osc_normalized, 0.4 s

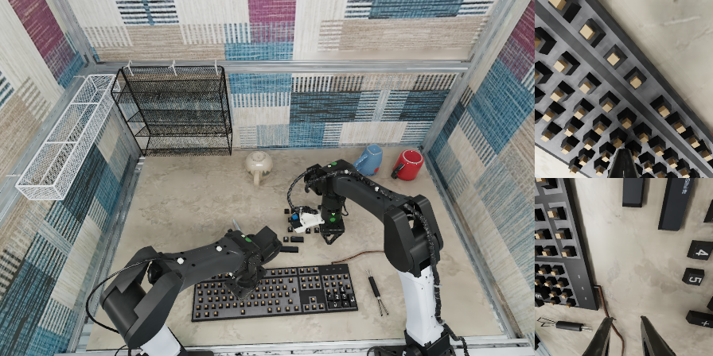R 319 -124 66, -23 -3 -97, 97 -4 -23, 26. L 182 120 29, -3 1 -100, 74 -68 -3, 0. Camera -117 55 899, 63 0 -78, -2 -100 -2

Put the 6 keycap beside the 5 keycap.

[-0.554, -0.119, -0.019, -0.001, -0.001, 0.069, 0.41, 0.000, 0.000, 0.000, 0.000, 0.000, 0.000, 1.00]
